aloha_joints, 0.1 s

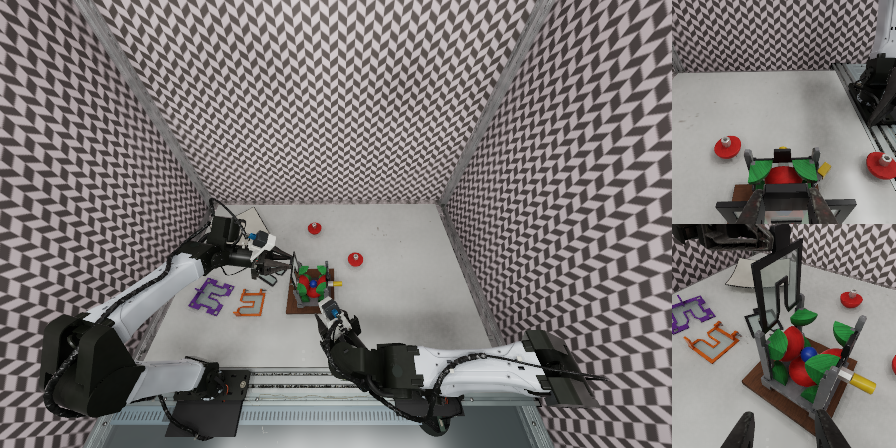R joints 87 60 32 -2 48 23, 142 -20 203, 77 54 -34, 57 -82 -1, 35. L joints -13 81 58 -29 69 50, 267 84 253, 0 -97 -26, -100 0 0, 24. Camera -45 -55 799, 63 1 -77, 0 -100 -1
[-0.224, 1.412, 1.011, -0.500, 1.212, 0.877, 0.26, 1.517, 1.046, 0.558, -0.031, 0.830, 0.397, 0.38]

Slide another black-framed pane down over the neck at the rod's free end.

[-0.225, 1.430, 1.006, -0.491, 1.203, 0.878, 0.10, 1.517, 1.046, 0.558, -0.031, 0.830, 0.397, 0.38]
